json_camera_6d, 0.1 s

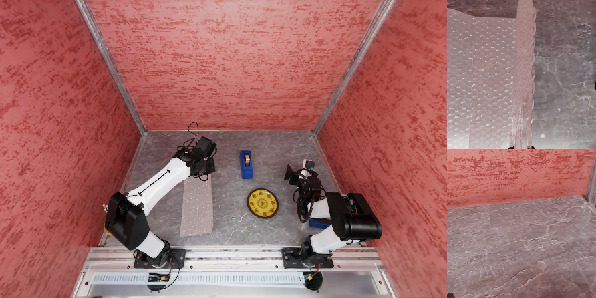R 376 96 909, 9 -64 76, 99 12 -2, 94. L -80 90 830, 11 20 97, 98 -19 -7, 8. Camera 887, 1 -63 -78
{"right": {"position": [0.376, 0.096, 0.909], "rotation": [0.072, -0.759, -0.647, 0.993, 0.115, -0.025], "gripper": 0.094}, "left": {"position": [-0.080, 0.090, 0.830], "rotation": [-0.175, -0.961, 0.216, 0.979, -0.194, -0.067], "gripper": 0.008}}

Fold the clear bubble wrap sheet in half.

{"right": {"position": [0.376, 0.096, 0.909], "rotation": [0.072, -0.758, -0.648, 0.993, 0.115, -0.025], "gripper": 0.094}, "left": {"position": [-0.119, 0.089, 0.821], "rotation": [-0.225, -0.950, 0.215, 0.938, -0.271, -0.218], "gripper": 0.000}}
